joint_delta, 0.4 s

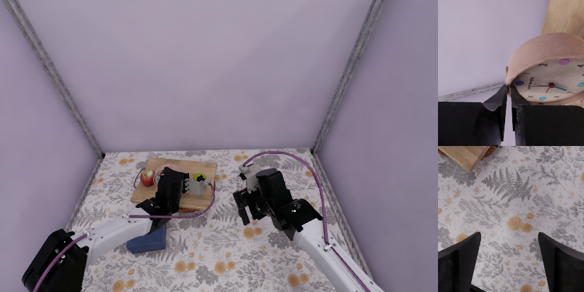R joints 24 70 66 -39 -4 -3, 299 -162 224, 64 35 -69, 48 -88 0, 76. L joints -36 98 64 14 -36 80, 453 128 233, 96 2 -28, -28 4 -96, 5. Camera -75 -62 885, 71 0 -71, -2 -100 -1

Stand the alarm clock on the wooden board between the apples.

L504518505614499527495
